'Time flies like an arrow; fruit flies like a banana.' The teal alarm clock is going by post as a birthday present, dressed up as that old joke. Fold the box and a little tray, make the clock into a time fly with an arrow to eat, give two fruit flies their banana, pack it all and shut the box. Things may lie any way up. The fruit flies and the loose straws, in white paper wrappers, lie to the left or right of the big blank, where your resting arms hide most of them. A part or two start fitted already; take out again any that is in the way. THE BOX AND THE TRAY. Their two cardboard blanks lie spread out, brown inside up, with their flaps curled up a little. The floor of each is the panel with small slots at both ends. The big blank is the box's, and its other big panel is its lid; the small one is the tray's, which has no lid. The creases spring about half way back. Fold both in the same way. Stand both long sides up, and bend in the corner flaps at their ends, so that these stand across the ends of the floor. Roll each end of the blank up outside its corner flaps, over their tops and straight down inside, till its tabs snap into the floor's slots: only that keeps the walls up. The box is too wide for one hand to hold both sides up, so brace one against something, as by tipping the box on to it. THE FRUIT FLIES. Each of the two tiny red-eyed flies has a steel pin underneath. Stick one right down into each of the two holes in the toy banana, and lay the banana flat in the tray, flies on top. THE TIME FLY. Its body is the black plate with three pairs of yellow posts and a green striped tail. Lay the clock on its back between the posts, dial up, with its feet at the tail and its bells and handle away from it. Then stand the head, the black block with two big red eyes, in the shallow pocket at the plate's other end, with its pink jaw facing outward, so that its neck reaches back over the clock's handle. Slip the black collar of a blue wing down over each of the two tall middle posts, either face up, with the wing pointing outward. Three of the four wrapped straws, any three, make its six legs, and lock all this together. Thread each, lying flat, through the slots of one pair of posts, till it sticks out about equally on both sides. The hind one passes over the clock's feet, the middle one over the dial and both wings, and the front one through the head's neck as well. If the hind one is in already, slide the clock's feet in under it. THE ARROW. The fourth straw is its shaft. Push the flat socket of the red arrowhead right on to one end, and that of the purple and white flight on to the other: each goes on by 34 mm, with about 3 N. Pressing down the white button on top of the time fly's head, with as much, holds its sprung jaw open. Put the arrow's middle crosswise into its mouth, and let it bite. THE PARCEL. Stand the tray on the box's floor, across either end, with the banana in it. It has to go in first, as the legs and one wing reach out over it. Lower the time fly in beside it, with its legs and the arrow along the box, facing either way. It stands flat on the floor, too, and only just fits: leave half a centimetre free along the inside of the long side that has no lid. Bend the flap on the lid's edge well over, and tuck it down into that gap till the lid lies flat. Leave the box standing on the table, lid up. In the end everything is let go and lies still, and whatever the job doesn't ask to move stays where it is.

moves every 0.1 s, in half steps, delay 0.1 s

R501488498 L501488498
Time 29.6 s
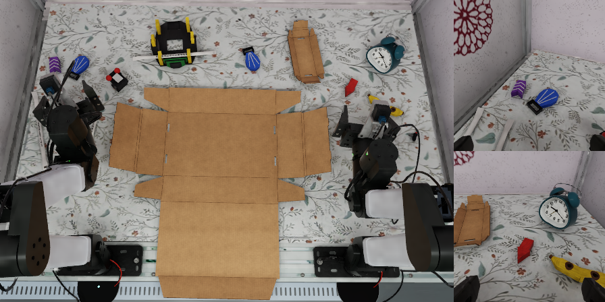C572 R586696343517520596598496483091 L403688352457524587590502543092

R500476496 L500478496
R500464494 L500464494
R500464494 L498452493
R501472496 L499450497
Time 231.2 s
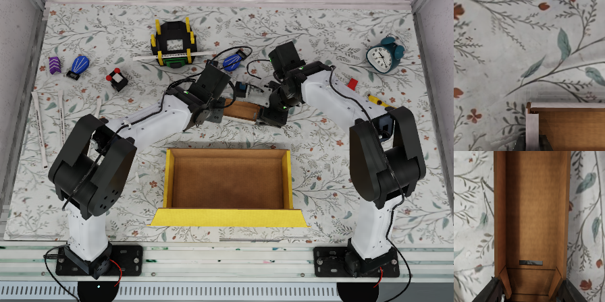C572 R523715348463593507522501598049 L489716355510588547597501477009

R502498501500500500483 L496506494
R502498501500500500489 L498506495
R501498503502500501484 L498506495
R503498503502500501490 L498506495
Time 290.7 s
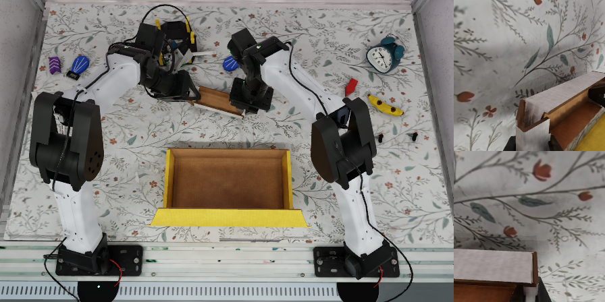C572 R512714349485599494596514476008 L481709357565576503575437478020

R563520492500494466500 L454460547496494466500
R566520491500494466500 L451460550496492466500
R566520489498494465500 L449460549493490467500
R564522488498492465500 L447460550491490467500
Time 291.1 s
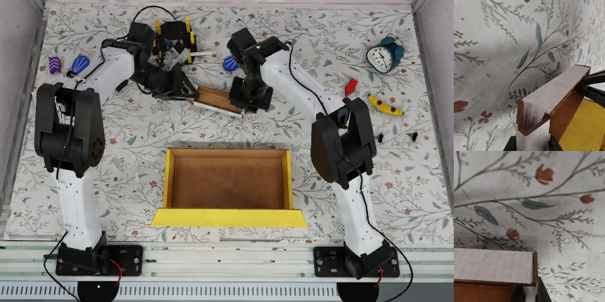C572 R512714349484599495596514475008 L480709358576564493562424480020

R566522484498492465500 L448460547495488474500
R568522485498490465500 L450458543498484482500
R568524483496488464500 L450458541501482487500
R568522483496488464500 L451458544502480490500
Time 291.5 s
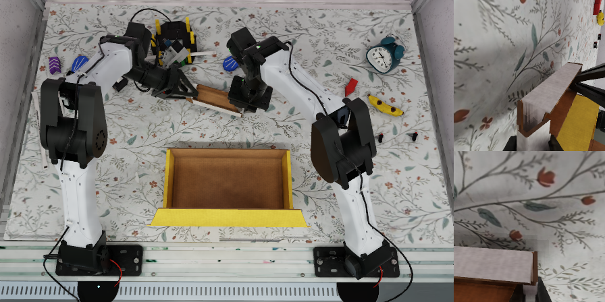C572 R511713350483599496595515474009 L480709359581558488555419481021

R568522483496488464500 L451458544502480490500
R568522483496488464500 L451458544502480490500
R568522483496488464500 L451458544502480490500
R568522483496488464500 L451460544502480490500
R568522483496490464500 L451460544504480491500
R568522483496490464500 L451460545504480491500
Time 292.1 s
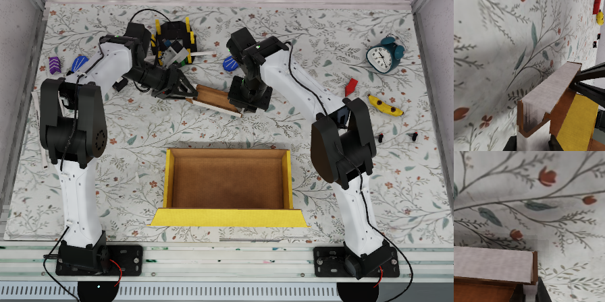C572 R511713350484599496596515475009 L480709359581557488555419482021

R568522483496492464500 L453460546504480491500
R567522482496492466500 L453460546504480491500
R567522482496494466500 L452460548504480491500
R567522482496494466500 L500500500500500500500
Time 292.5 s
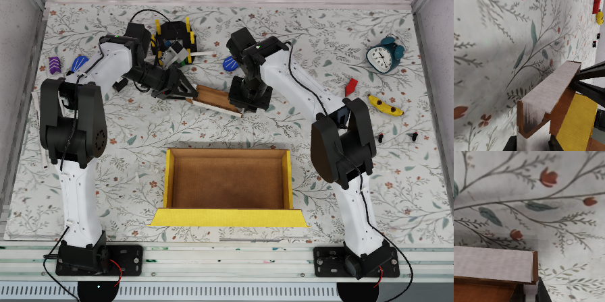C572 R511713350484599496596515476009 L480709359581557488555418482021

R567522482496494466500
R565520486498494467500 L494496504
R551516496502496473500 L480488518504494500500
R541512505504496478500 L475480527508492497500
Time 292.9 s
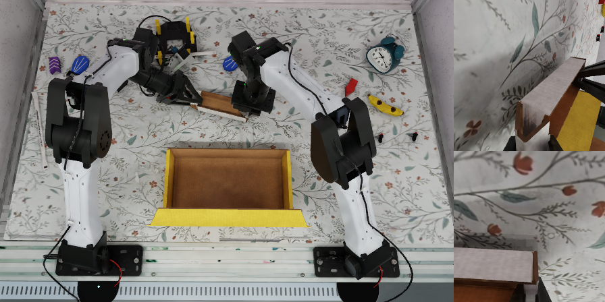C572 R515715347490599492597508477008 L483712355580558483555418484020

R540512507506498479500 L472478528508492497500
R540512507506498479500 L472478530508492497500
R540512507506498479500 L473478531508492497500
R540512507506498479500 L473478531508492497500
R540512507506498479500 L473478531510492497500
R538510506506498479500 L472476530510492497500
R536508507505500481500 L471472532510490497500
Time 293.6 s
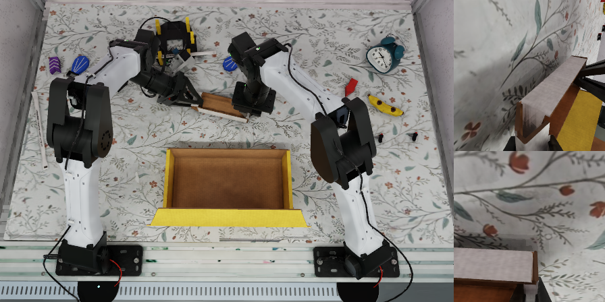C572 R515715347491599492597507478008 L483713354580558482556418484020

R535506509505500482500 L470472534510490495500
R533506508505500482500 L468472535510490495500
R534506506505502482500 L468470535510490495500
R532506506505502482500 L469470535510490495500
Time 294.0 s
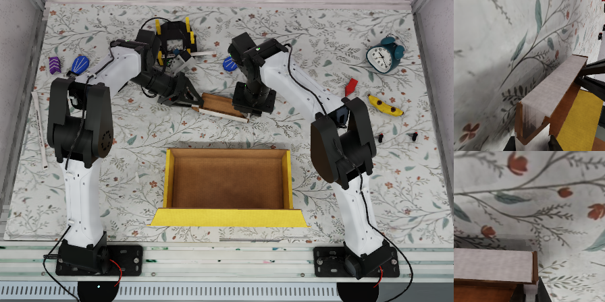C572 R516715347491599492598507479008 L483713354580558482556418484020

R532506506505502482500 L468470535510490495500
R532506506505502482500 L468470535510490495500
R534506506505502482500 L468470535510490495500
R532506506505502482500 L468470535510490495500
R532504506505502482500 L469470535510490495500
R532504506505502482500 L470470534510490495500
R535504505503502482500 L473472532510492495500
R535504503503502482500 L473472531510492497500
R535504503503502482500 L473472531510492497500
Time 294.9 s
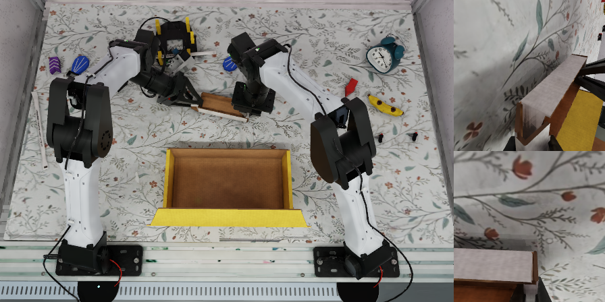C572 R515716347491599493598507480008 L483713355580558482556418484020

R535504503503502482500 L473472531510492497500
R535504503501502481500 L473472531510492497500
R536504501500502483500 L475472531510492497500
R536504501500504483500 L477472528510492497500
R537504499500502483500 L477474528508492497500
R537504499500504483500 L477474528508492497500
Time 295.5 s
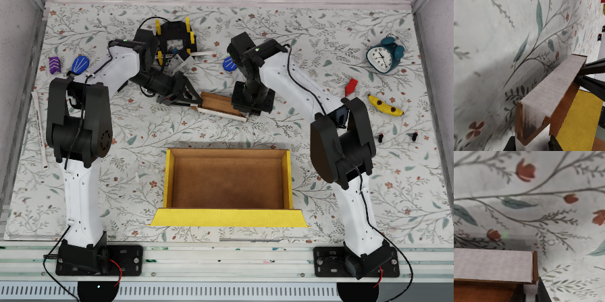C572 R515716348491599494598508480008 L482713355580558483555418484020

R537504499500504483500 L477474526508492497500
R537504499500504483500 L479474526508492497500
R537504497498504482500 L479474526508492497500
R537504497498504482500 L479474526508492497500
R537504497499504480500 L479474526508492497500
R539504498499504480500 L479474526508492497500
R537504497498504482500 L484480520507494498500
R537504497498504482500 L495494507503498499500
R537504497498504482500 L500500500500500500500
R537504497498504482500
R537504497498504482500
R537504497498504482500
R535504498500504483500 L497498503
R533504498499504485500 L495498502
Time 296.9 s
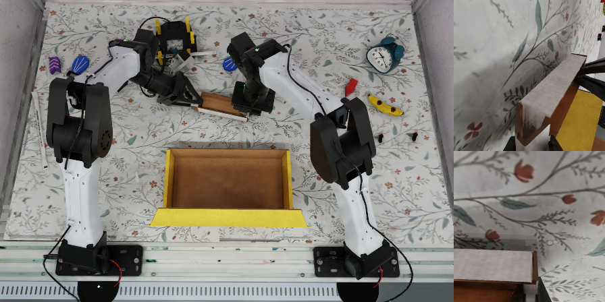C572 R515716348492599494598507480008 L483713355580558482555418484020

R533504498499504485500 L494498504
R533504498499504485500 L494498504
R533504498499504485500 L494498504
R532504499499504485500 L494498504
R533504498499504485500 L494498504
R533504498499504485500 L494498504
R533504498499504485500 L494498504
R533504498499504485500 L494498504
R533504498499504485500 L494498504
R533504498499504485500 L476482523503492497500
R533504498499504485500 L459466540507484494500
R533504498499504485500 L444450558510478491500
R533504498499504485500 L429434576513472488500
R536504495497506484500 L433436571512474490500
